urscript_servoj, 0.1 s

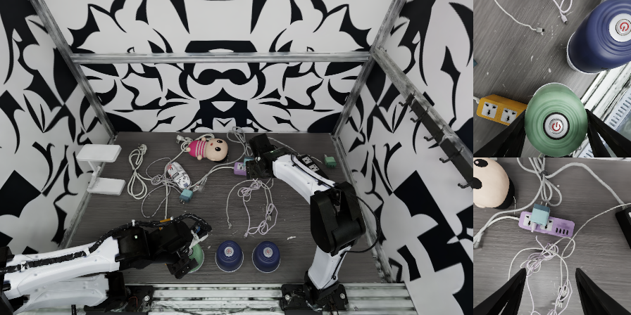R joints 25 102 79 -40 9 16, 410 -154 134, 47 4 -88, 9 -100 1, 70. L joints -66 61 38 -43 -5 -9, 111 94 103, 24 -33 -92, -82 -57 -1, 81. Camera -124 -55 883, 63 -1 -78, -1 -100 1
servoj([0.4291, 1.7803, 1.3715, -0.6939, 0.1656, 0.2856]) # right
rq_move(55) # right
servoj([-1.1441, 1.0605, 0.6626, -0.7450, -0.0839, -0.1536]) # left
rq_move(25) # left

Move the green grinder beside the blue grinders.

servoj([0.4417, 1.9075, 1.5038, -0.7148, 0.2036, 0.3661]) # right
rq_move(73) # right
servoj([-1.1515, 1.0351, 0.6531, -0.6762, -0.0904, -0.1484]) # left
rq_move(62) # left
